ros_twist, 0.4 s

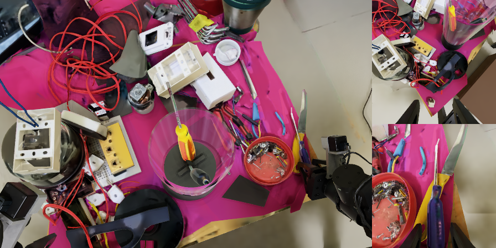R 249 -279 22, 70 16 -69, 0 -97 -22, 39. L 200 255 335, 39 -40 -83, -71 -71 1, 44. Camera 142 48 863, 31 -7 -95, -21 -98 0

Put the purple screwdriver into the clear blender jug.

right_twist: {linear: {x: 0.001, y: 0.002, z: 0.001}, angular: {x: 0.01, y: -0.01, z: 0.00}}
right_gripper: {position: 0.000}
left_twist: {linear: {x: 0.000, y: 0.000, z: 0.000}, angular: {x: 0.00, y: 0.00, z: 0.00}}
left_gripper: {position: 0.045}
